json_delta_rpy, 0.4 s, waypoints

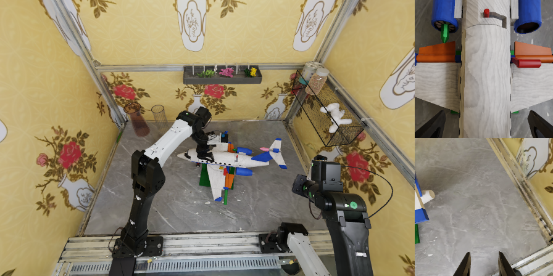R 156 -349 247, 57 -23 -79, -42 -90 -4, 30. L 354 -18 186, -8 -49 -87, -99 15 1, 89. Camera -109 17 849, 64 -1 -77, -2 -100 0

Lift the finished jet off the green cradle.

{"right": {"position": {"x": 3.1, "y": -7.1, "z": 2.0}, "rotation": {"roll": -0.5, "pitch": 3.3, "yaw": 4.7}}, "left": {"rotation": {"roll": 0.2, "pitch": -0.1, "yaw": 0.3}, "grip": 0.96}}
